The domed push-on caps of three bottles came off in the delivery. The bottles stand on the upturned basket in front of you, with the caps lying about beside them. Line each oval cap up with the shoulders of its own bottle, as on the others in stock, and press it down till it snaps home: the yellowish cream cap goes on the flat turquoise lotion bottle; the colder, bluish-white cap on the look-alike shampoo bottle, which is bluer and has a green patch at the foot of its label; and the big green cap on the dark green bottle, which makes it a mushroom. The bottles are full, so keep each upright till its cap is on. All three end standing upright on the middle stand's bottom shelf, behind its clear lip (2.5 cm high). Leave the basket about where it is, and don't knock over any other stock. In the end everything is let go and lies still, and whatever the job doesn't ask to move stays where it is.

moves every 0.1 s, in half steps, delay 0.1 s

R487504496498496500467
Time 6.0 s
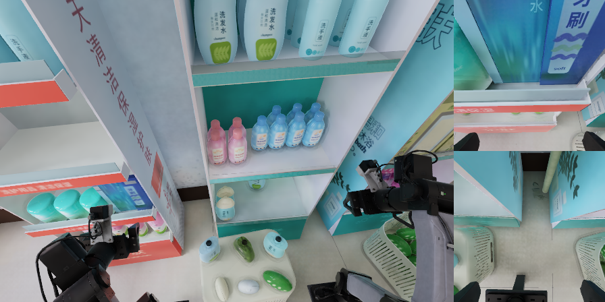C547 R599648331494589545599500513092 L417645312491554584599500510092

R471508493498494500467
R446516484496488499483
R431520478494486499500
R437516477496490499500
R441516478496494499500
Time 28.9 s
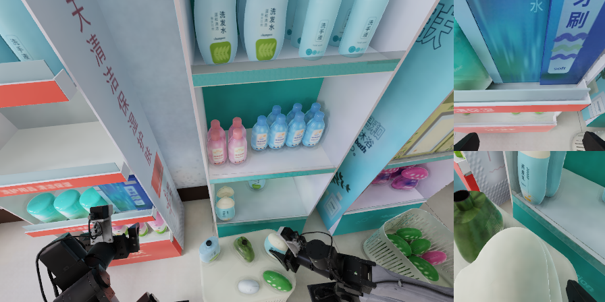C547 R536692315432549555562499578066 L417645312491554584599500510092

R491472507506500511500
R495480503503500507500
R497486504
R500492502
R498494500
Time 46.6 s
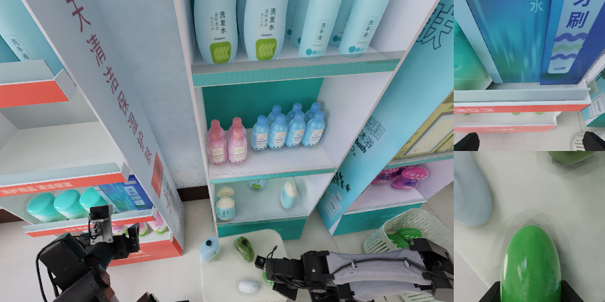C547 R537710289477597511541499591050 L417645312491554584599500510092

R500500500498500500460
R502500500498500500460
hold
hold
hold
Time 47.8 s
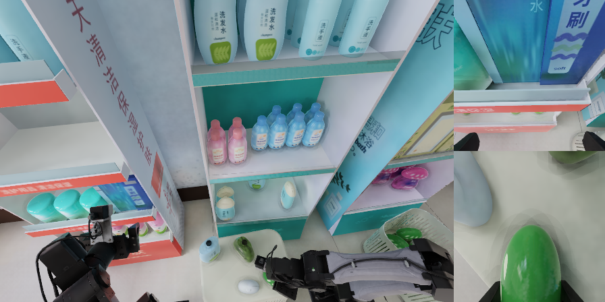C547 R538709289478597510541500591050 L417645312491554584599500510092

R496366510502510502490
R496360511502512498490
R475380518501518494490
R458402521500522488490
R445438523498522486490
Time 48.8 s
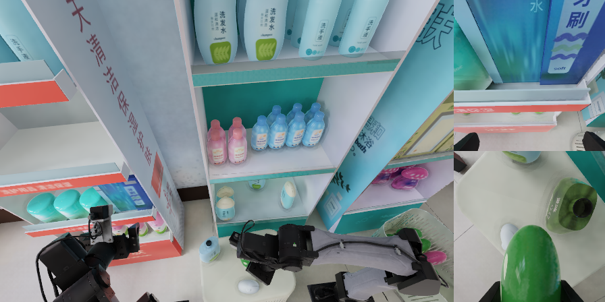C547 R512676294476597511553503585050 L417645312491554584599500510092

R466474522507516495490
R481488527507516493490
R489500530507518493490
R488504534507518493490
R488504532507516495490
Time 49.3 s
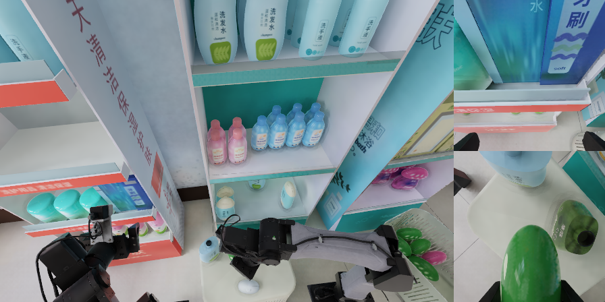C547 R506675296478597511557504582050 L417645312491554584599500510092

R489500529509514497490
R494500525508512499490
R496500524510512500490
R498504524510510500490
R497510526508510499490
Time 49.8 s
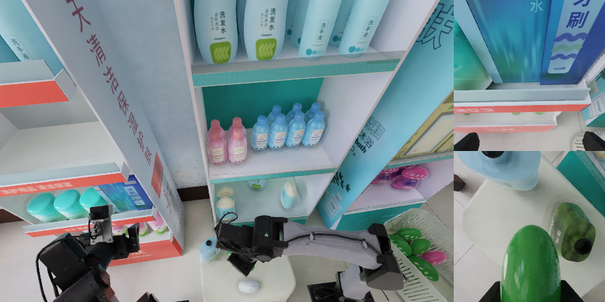C547 R505677299480597511561503579050 L417645312491554584599500510092

R498510524508510499490
R499508520509508497490
R497506516508506499490
R498504514508506499490
R498504514509506497490
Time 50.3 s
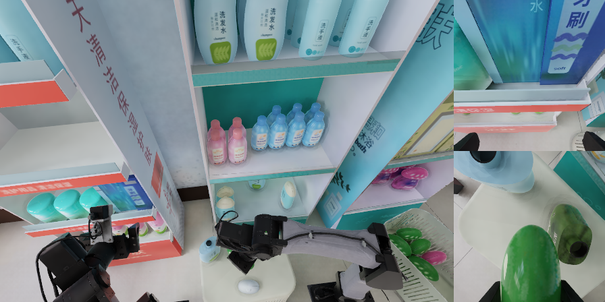C547 R505677300480597512562503578050 L417645312491554584599500510092

R500504514509506497490
R498504512508506499490
R499502508506504499490
R499500506
R500502500
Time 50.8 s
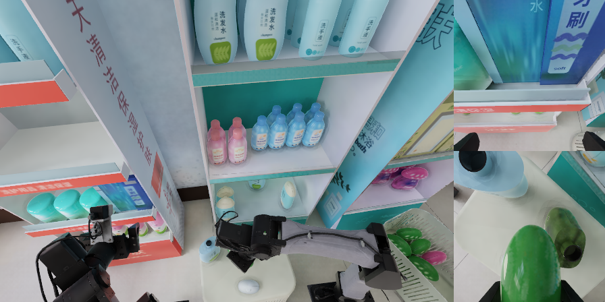C547 R505678302481597516564500577050 L417645312491554584599500510092

hold
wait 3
R507502516498504500490
R513504533498508500490
R520504548498512500490
R525504557500514500490
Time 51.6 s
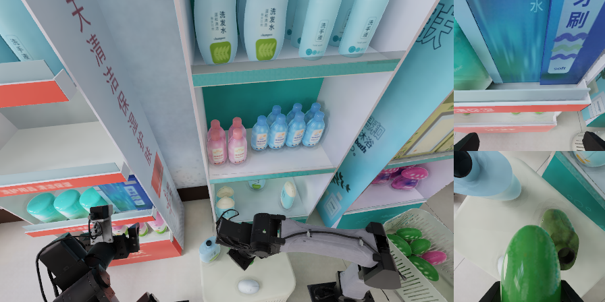C547 R506679306483597517568499573050 L417645312491554584599500510092

R521504544500510502490
R515504531
R507504516
R503502507
R500504502499496506490
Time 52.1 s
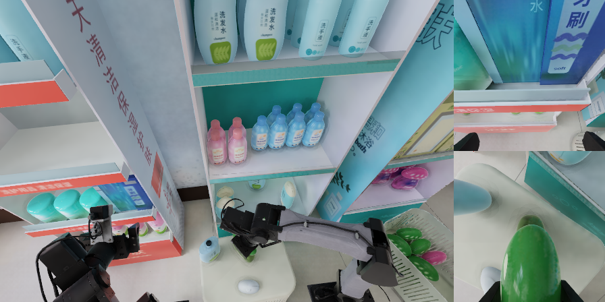C547 R509683312486597518573498569050 L417645312491554584599500510092

R500506500499496506490
R500506500501496506490
R500508498499496506490
R502514498499496504490
R500522498
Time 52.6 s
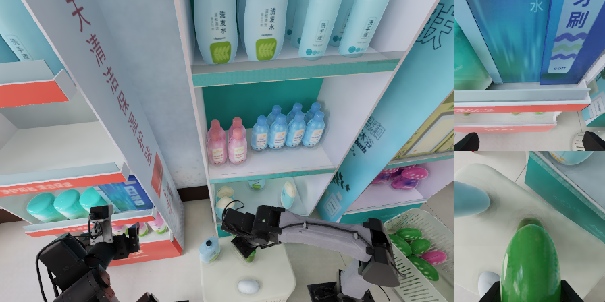C547 R509685313484597519573499568050 L417645312491554584599500510092

R503530496
R503538496494496497490
R508552489488496490490
R513566484481496482490
R520580479477496478490
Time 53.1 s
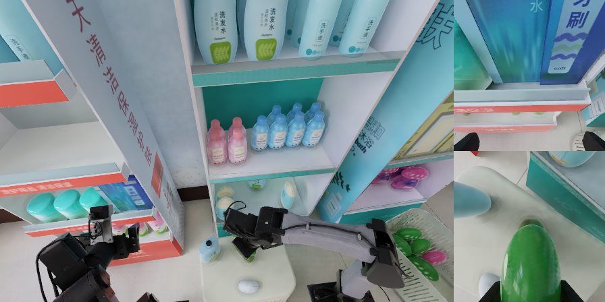C547 R509685313482596520573500568050 L417645312491554584599500510092

R525592476476496475490
R529602473472496473490
R530608467469496470490
R528606466468496472490
R531604465468496472490
